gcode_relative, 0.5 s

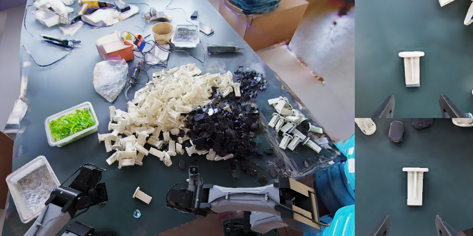R 133 -102 75, 46 -1 -89, -3 -100 0, 61. L 159 279 84, 32 6 -95, 24 -97 1, 60. Camera -96 -35 944, 57 -3 -82, -8 -100 -2

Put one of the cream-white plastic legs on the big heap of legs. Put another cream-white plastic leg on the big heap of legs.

T1 G91 G1 X-0.5 Y0.8 Z1.6 A0.1 B-0.1 C0.4 S60.3
T2 G91 G1 X-0.2 Y0.0 Z0.1 A0.2 B0.2 C0.1 S59.7
